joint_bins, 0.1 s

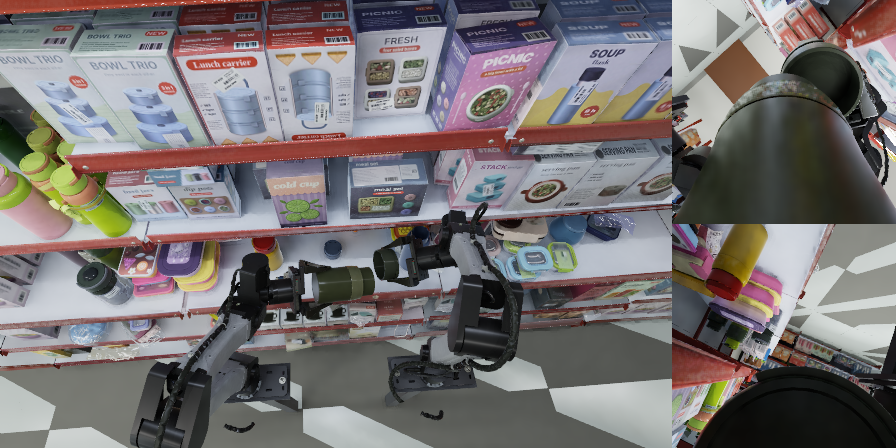R joints -13 86 51 -58 -56 57, 250 -143 321, 14 82 -55, -91 -11 -40, 81. L joints -17 61 16 16 62 -114, 191 19 345, 15 -96 -23, 78 -3 62, 85. Camera -119 -1 1181, 50 -1 -87, -5 -100 -2

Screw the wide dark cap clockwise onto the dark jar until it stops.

127 129 128 128 129 128 168 124 133 128 138 123 131 179
